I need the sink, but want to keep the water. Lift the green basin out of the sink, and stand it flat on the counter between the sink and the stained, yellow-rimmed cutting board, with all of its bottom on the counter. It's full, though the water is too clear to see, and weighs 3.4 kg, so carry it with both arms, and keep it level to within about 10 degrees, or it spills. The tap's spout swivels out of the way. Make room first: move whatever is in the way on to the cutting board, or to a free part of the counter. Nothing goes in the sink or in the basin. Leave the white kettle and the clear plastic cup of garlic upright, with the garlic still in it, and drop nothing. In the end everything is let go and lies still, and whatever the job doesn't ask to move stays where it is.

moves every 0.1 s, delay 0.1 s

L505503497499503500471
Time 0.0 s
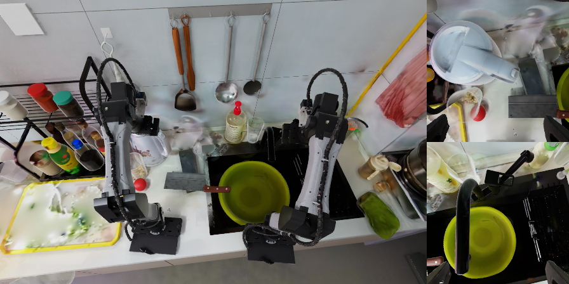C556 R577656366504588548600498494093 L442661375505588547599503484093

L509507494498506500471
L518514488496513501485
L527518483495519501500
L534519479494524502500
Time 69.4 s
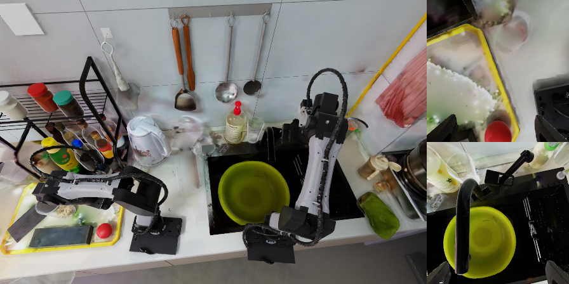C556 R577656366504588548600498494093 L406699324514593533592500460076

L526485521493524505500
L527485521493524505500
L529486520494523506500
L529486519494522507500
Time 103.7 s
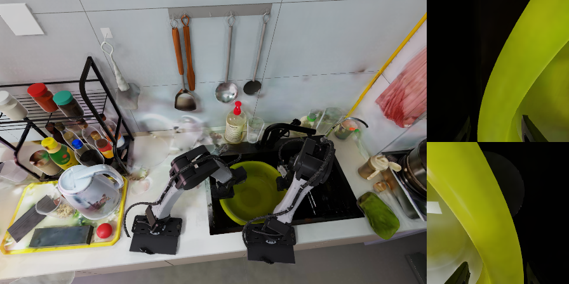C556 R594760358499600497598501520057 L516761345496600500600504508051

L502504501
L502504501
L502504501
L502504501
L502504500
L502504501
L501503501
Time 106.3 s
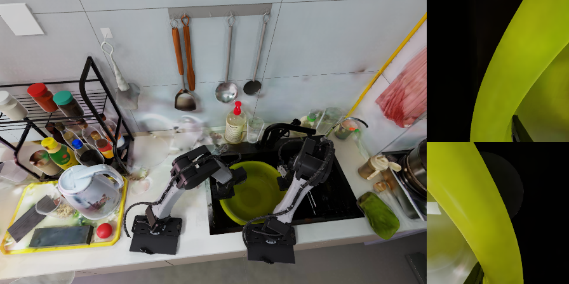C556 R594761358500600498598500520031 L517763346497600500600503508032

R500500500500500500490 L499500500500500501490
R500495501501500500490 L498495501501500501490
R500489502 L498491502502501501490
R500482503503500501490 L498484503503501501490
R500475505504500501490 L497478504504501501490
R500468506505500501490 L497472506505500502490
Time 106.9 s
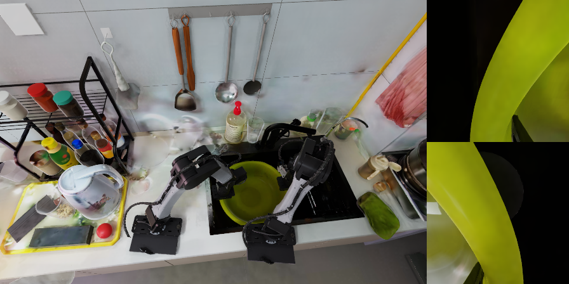C556 R594761358500600498598501520031 L517763346497600500600503508032

R501461507506500500490 L497466507506500502490
R501455507505499500490 L497459507506500502490
R500450507505499500490 L497452507505500503490
R499448508505498500490 L496448506505500503490
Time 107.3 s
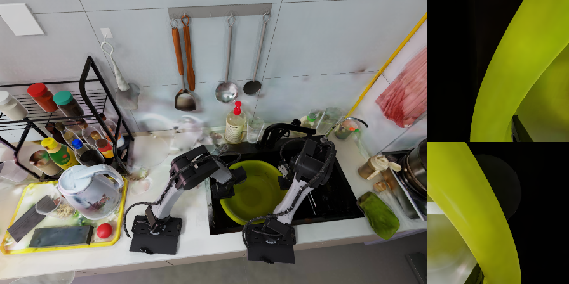C556 R594758358499600499598501518030 L517761346498600502600502507032

R499448508504497500490 L496447506505500503490
R500447509504497499490 L496447506504500503490
R501445509504497499490 L497446507504500503490
R501443510504497498490 L498444507504500503490
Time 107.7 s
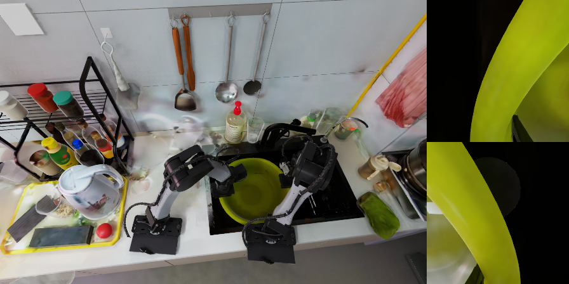C556 R593752358497600500599503517029 L516754346498600502600502507032

R500441510504497498490 L497442508504500502490
R497435510504497497490 L494437508504500502490
R495430511505497497490 L491432509505500502490
R488423510505497497490 L485426509505501502490
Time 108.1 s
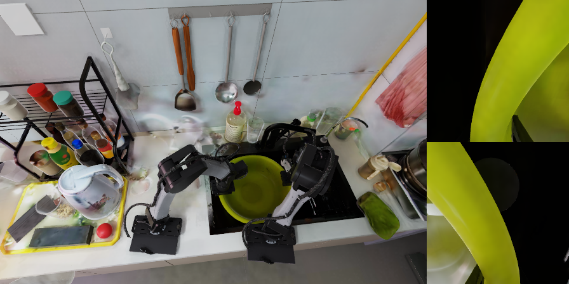C556 R593744358497600499599504516029 L515747346497600501600503508032

R483419509506497497490 L480422509505501502490
R486431510506498497490 L483434509506502502490
R483431510507498497490 L480435510507502502490
R480429510507498497490 L477434511507502502490
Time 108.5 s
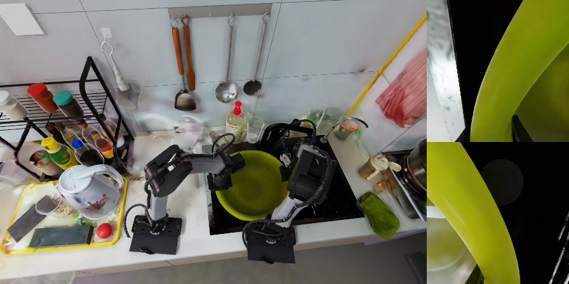C556 R588732358496600497599504517029 L511734346497600500600503508032

R475422510508498496490 L472428512508502501490
R481429509509499496490 L478436511508503501490
R480427507509499496490 L476435511509503501490
R478427506509500497490 L474435512509503501490
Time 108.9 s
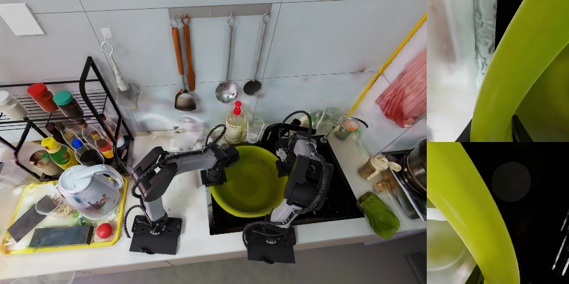C556 R581722359495600496598505517029 L504724346496600499600504508032

R473421507509499496490 L469431512509503500490
R478430506510500496490 L474439511509504501490
R475431504511501496490 L471439512510505501490
R472433502511501497490 L467440513510505501490
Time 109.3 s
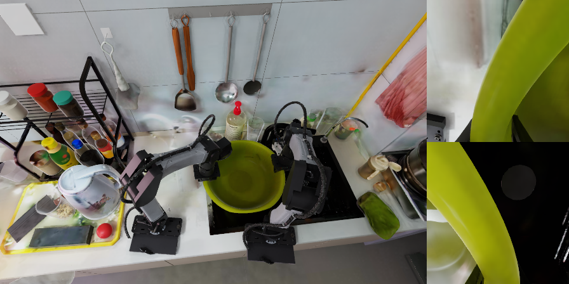C556 R574713360495600496598505517029 L497714348496600499600504508032

R466433504510502496490 L461440515509505500490
R462432505511502496490 L457439516511506500490
R471439504512502496490 L467446515511506500490
R472444504513502496490 L467450516512506500490
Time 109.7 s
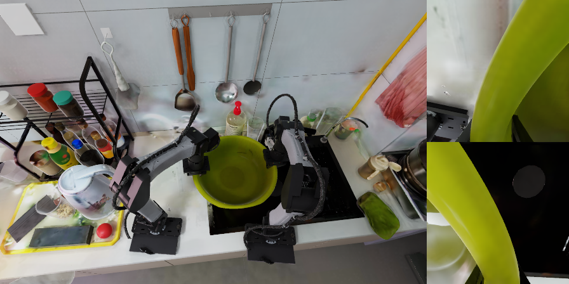C556 R564705361495600494599506515029 L486705350496600497600505507032

R471447504513503495490 L466453518512507500490
R476449505513503495490 L471457518512507499490
R472450507514502495490 L467456519513506499490
R470453509514502495490 L465457521513507499490
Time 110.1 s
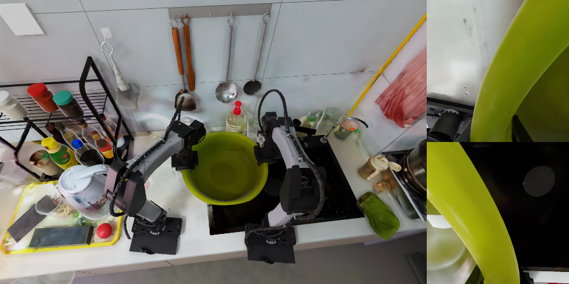C556 R554700361495600494599506512029 L476701352495600496600505504032

R475456509513502495490 L471460519513506499490
R471459511513501496490 L468460519513506500490
R469461512512501496490 L465461520513506500490
R474462511512501496490 L470462518513506500490
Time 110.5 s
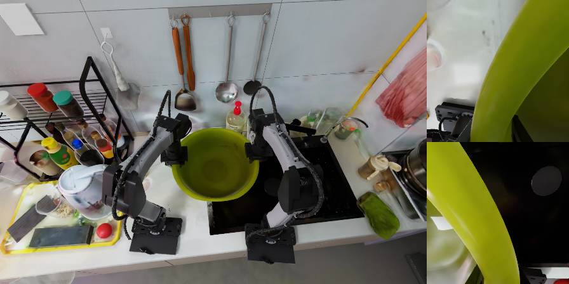C556 R544696362496600495600505508029 L466698356496600496600504501032

R471465511512501496490 L468463519513507500490
R470466511512502496490 L466463521513507500490
R476467510512501496490 L472465520513507500490
R473470510512502496490 L470466522513508500490
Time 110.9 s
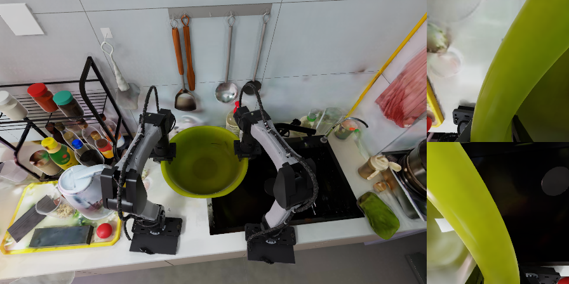C556 R533695363496600495600504506029 L455697359497600496600503499032

R472473510512503496490 L468469524513508501490
R477472509512503495490 L474469522513508500490
R473475510512503496490 L470470524514508501490
R471476511512503496490 L468470526514508502490
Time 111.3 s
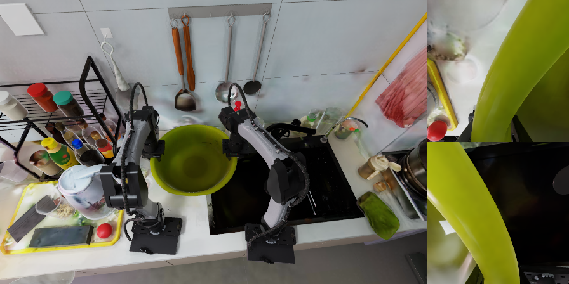C556 R522695364496600494600504503029 L445697362499600495600501496031

R477475511512503496490 L474469524514508502490
R476477511512503496490 L473470525515508503490
R479477510512503496490 L476469524515508503490
R480477508512503496490 L477468522514508503490
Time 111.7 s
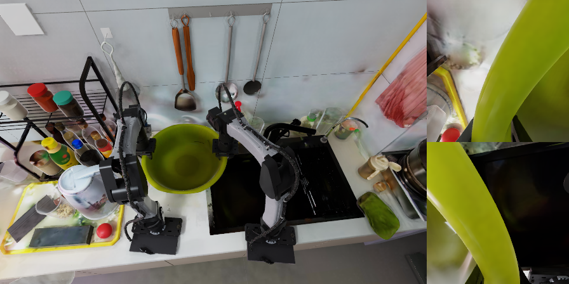C556 R513697365497600494600503500029 L435700366500600495600499493031

R488475508512502496490 L484465519514507503490
R491474508512501496490 L488463518514507503490
R493473508511501496490 L490462517514506503490
R493473507511501496490 L489462516514506504490
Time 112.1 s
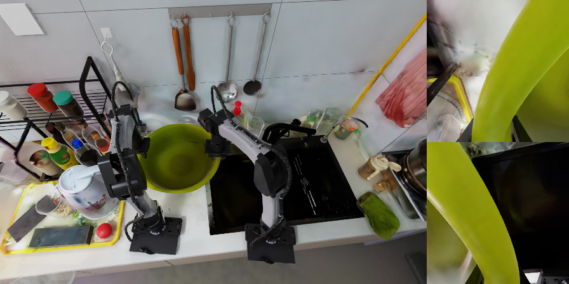C556 R506699366497600495600503497029 L428702368501600495599499490031

R494474507511501496490 L490462516514506504490
R497473506511501496490 L493462515514505504490
R498473507511501496490 L494461515514505504490
R498473507511500496490 L494460515514505504490
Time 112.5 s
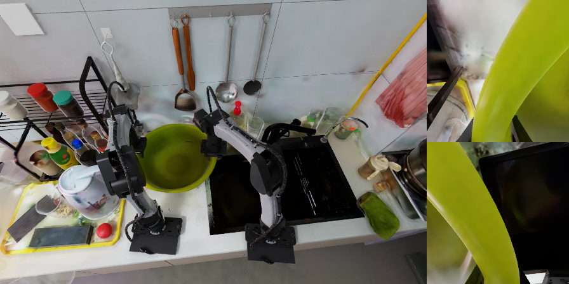C556 R503700366498600494600502496029 L425703369501600495599498489031

R497472507511501496490 L493460515514505504490
R498472506511501497490 L494459515514505504490
R501472506511500496490 L497459514514505504490
R504471505511500497490 L500458513513505504490
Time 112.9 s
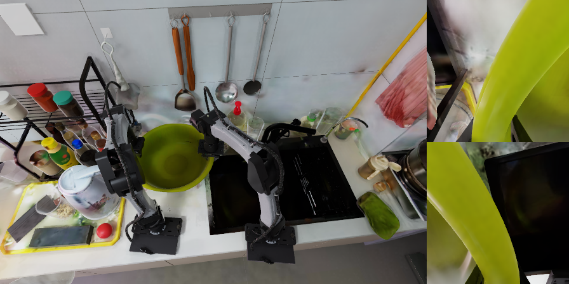C556 R500700366498600495600502496029 L422703370501600495599498488031

R505471506511500496490 L501458512513505504490
R506471506511500496490 L501458512513504504490
R506471506511499496490 L502458511513504505490
R506471506511499497490 L502457511513504505490
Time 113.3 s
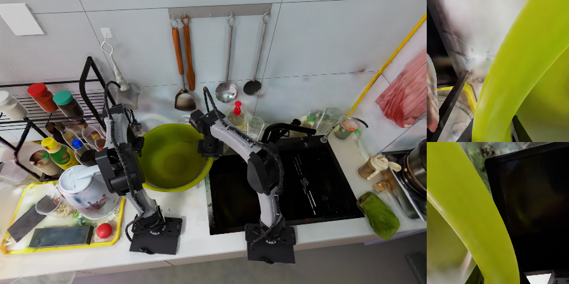C556 R500700366498600495600502495029 L422703371502600495599498487031

R506471506511499497490 L501457511513504505490
R506471506511499496490 L501457510513504505490
R503475504511500496490 L499460511514504504490
R500479503512500496490 L496463511514505504490
R496486501512501496490 L492468511515506504490
R494494500512502496490 L490473511515506504490
R496501500511501496490 L493481511514506504490
R501504500511501495490 L498487510513506504490
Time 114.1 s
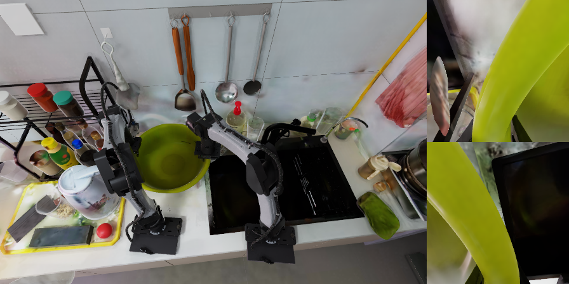C556 R496703366496600497600503493029 L418705371501600498599499485030

R506505501510501494490 L502490510512505503490
R508505503509500494490 L504491511512505503490
R507503505510499495490 L503491512512504503490
R505501507510499496490 L502490514512504504490
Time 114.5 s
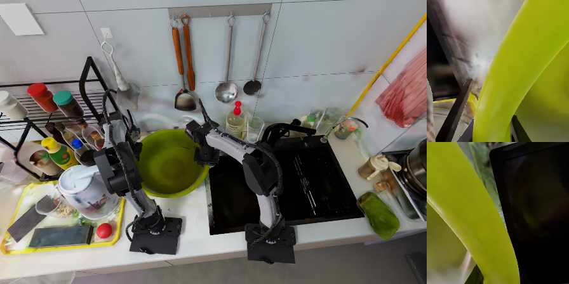C556 R496712363498600496600502492030 L418713369502600497599498484030

R504495508510499496490 L501484516513504504490
R503491508509499496490 L500482516511504504490
R503489508508499496490 L500480516511504504490
R503490507508499497490 L499481515510504505490
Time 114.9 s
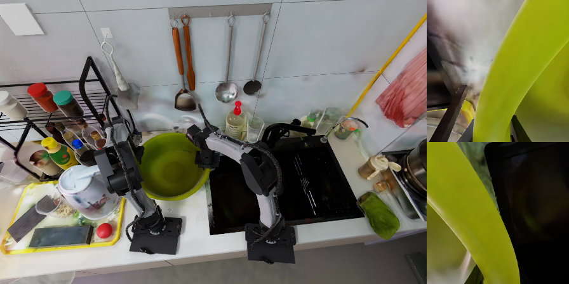C556 R496717363498600496600502492030 L419718369502600497599498484030

R503493507507499497490 L500484514509504504490
R503493507507499497490 L500485514509504504490
R503496506506499497490 L500488513508504504490
R503498505505499496490 L500490512507504504490
R504500504505499496490 L500493512507504505490
R504502504504499496490 L500495512507503504490
R504502504504499497490 L500495512507504504490
R503502504504499497490 L500494512507504504490
R503502505504498497490 L500493512506504504490
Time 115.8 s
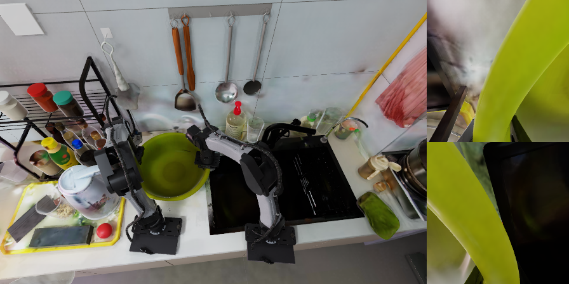C556 R496717363498600496600501491030 L419718369502600498599497484030

R503502505504498497490 L500493512506504504490
R503502505504498497490 L500493512506504504490
R503501505504498497490 L500493512506504504490
R503502505504498497490 L500493512506504504490
R503502505504498497490 L500493512506504504490
R503502505504498497528 L500493512506504504527
R503501505504498497528 L500493512506504504527
R503501504504499497519 L500493510506503504518
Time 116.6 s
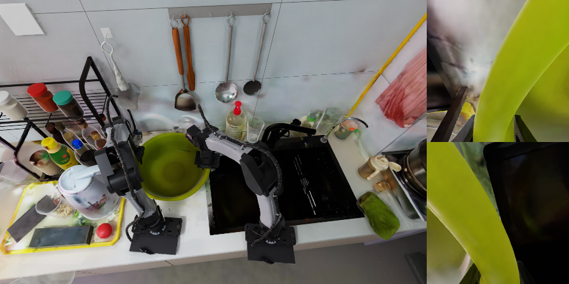C556 R497717363499600497600500492046 L419718370501600499598499483046

R502500503 L498493505505501503500
R501499503 L498494501503500502500
R501498502 L499496499
R500489502 L499489498
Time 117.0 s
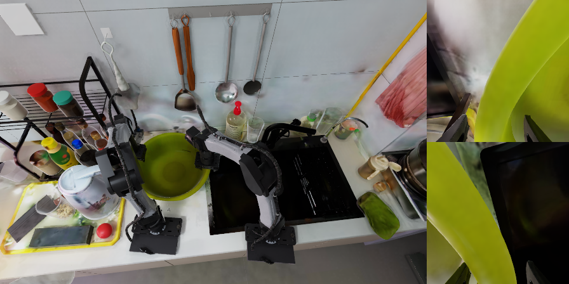C556 R497718363502600499600498492056 L419717372499600503598502481055

R500481502 L499481498
R501462502 L500462498
R501445503 L500444499
R516438500504499501500 L514436495504500499500
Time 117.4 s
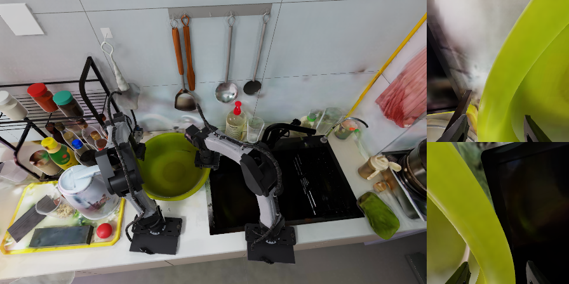C556 R497714364502600500600498492056 L419713373498600503598502480055

R534438494505499500500 L528438486505500498500
R548449489505499499500 L540452479504499496500
R552456490507500499500 L543462479505498495500
R551468490506499498500 L540469483505496494500
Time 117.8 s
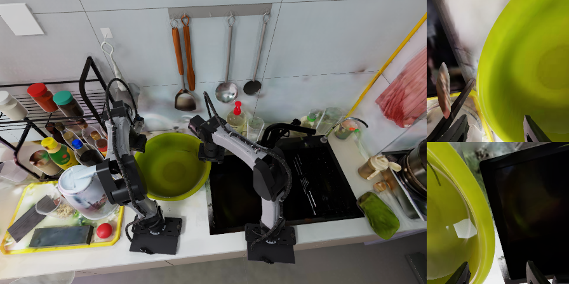C556 R503699363500600505600500492056 L426695372497599511597506477055

R547474491506499498500 L538473485506496494500
R546475493507498499500 L536475486506495494500
R545475493508498499500 L534476488506495494500
R541474494508498500500 L527480489505495494500
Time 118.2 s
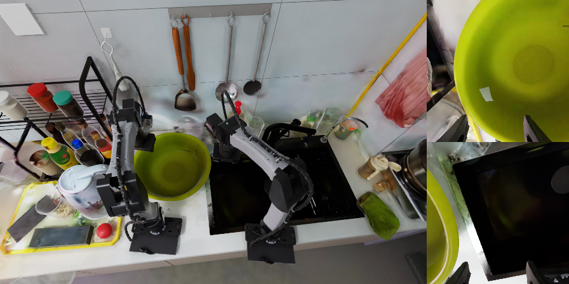C556 R518692360503600509600498492056 L438687369500598518597504476055

R535477494507498500500 L519485492503495495500
R530481496506498500500 L512488494502495496500
R525485496505498499500 L510489496502495497500
R521486496504498499500 L508488497503496497500
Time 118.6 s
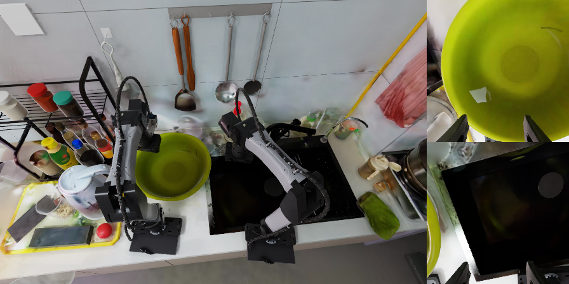C556 R528687359503599515600499491056 L444684367502598521597502477055

R515488497504498500500 L506488498503497498500
R514489497503499500500 L503489498503497498500
R513489497503499500500 L502491499502497498500
R513489497504499500500 L501492499502497498500
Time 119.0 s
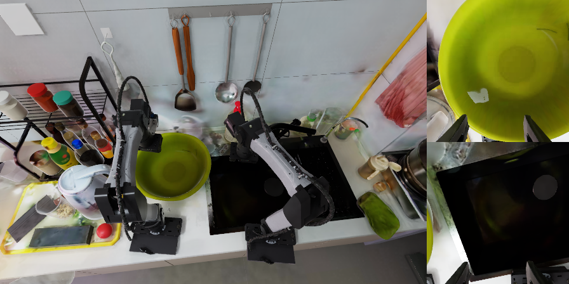C556 R532686358503599517600498493056 L445683366503598521598502478055

R513488497504499501500 L501492499502497498500
R514488496504499501500 L501492499502498498500
R512489497504500501500 L501492499502498498500
R509491497 L501492499502498498500
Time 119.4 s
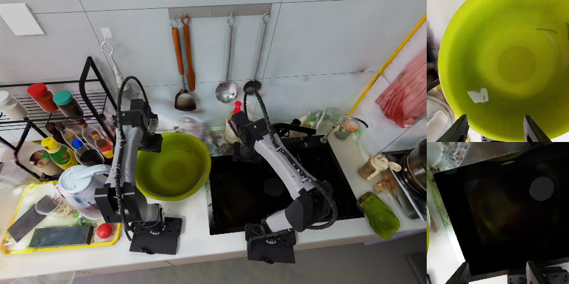C556 R534684358503598518600498493056 L445683366503598521598502479055

R506492498 L501492499502498498500
R505493499 L501492499502498498500
R505493499 L501492499502498499500
R505493499 L501493499
